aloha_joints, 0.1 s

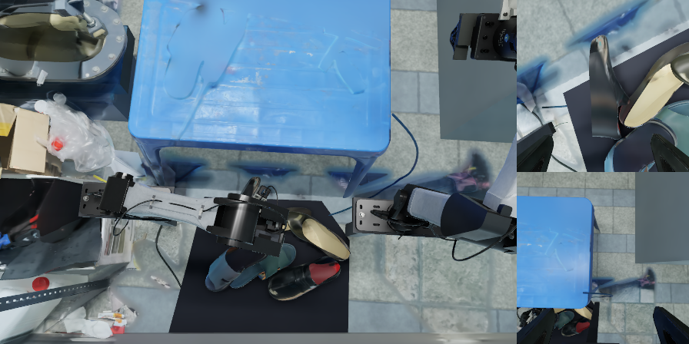R joints -12 76 98 -83 -6 -12, 276 -350 811, 49 1 -87, 3 -100 0, 92. L joints -100 162 60 6 -21 -74, 14 49 215, 36 4 -93, -42 -89 -20, 92. Camera -104 4 1455, 20 1 -98, 6 -100 0
[-1.742, 2.835, 1.055, 0.107, -0.360, -1.285, 1.00, -0.207, 1.331, 1.717, -1.453, -0.110, -0.212, 1.00]

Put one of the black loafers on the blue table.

[-1.712, 2.926, 1.129, 0.137, -0.367, -1.255, 1.00, -0.207, 1.331, 1.717, -1.453, -0.110, -0.212, 1.00]
